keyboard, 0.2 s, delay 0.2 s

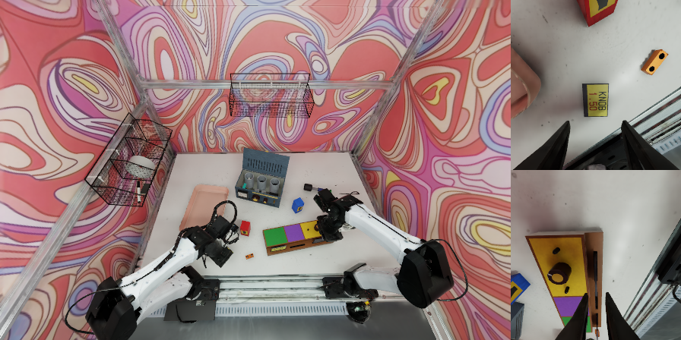R 283 799 301, -2 100 -2, 17 -2 -98, 21. L -141 828 240, 11 99 13, 76 0 -64, 61. Camera 886, 0 77 64, 100 0 0

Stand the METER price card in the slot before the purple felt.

R> a2 f13 w4 i1 x1
